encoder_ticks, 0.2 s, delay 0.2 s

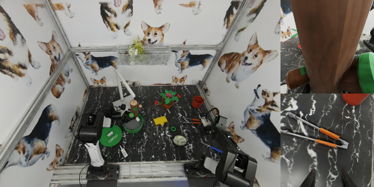R joints -28 66 28 -18 -14 -38, 263 -392 61, 60 -3 -80, 22 -96 19, 42. L joints -5 108 41 43 78 21, 339 112 131, 11 -99 -7, -99 -11 3, 51. Camera -129 70 893, 66 -1 -75, -2 -100 -1
1732,2794,2361,1845,1885,1612,42,1995,3275,2517,2537,2940,2291,51

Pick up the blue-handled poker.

1658,2809,2450,1606,1898,1359,42,1995,3274,2515,2551,2937,2289,42
